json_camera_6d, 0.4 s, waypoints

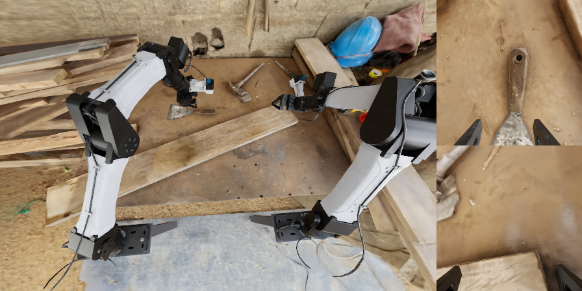R 309 -202 695, -43 -21 88, 90 -3 43, 95. L -102 -197 618, 30 21 93, 2 97 -23, 54. Camera 563, 3 -43 -90
{"right": {"position": [0.309, -0.202, 0.695], "rotation": [0.062, -0.977, -0.203, 0.900, -0.033, 0.434], "gripper": 0.095}, "left": {"position": [-0.102, -0.197, 0.618], "rotation": [0.953, -0.086, -0.289, 0.019, 0.974, -0.227], "gripper": 0.054}}

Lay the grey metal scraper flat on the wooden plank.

{"right": {"position": [0.309, -0.202, 0.695], "rotation": [0.064, -0.977, -0.202, 0.900, -0.031, 0.435], "gripper": 0.095}, "left": {"position": [-0.101, -0.189, 0.633], "rotation": [0.951, -0.091, -0.294, 0.016, 0.968, -0.250], "gripper": 0.055}}
